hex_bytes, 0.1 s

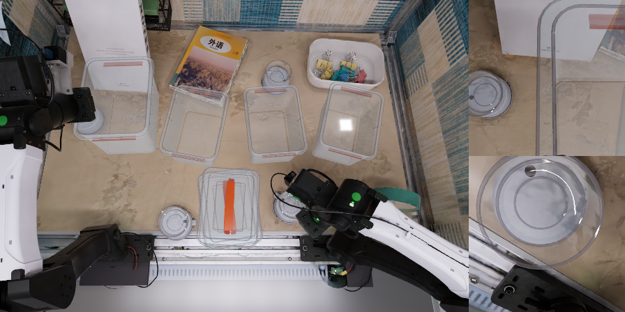R 212 753 74, -1 100 1, 79 0 62, 0. L -321 608 318, 3 79 61, 100 -8 5, 2. Camera 877, 2 96 30, 100 -3 0

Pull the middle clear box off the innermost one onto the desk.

800800800800800800FFF7D97A584E811815818FFF
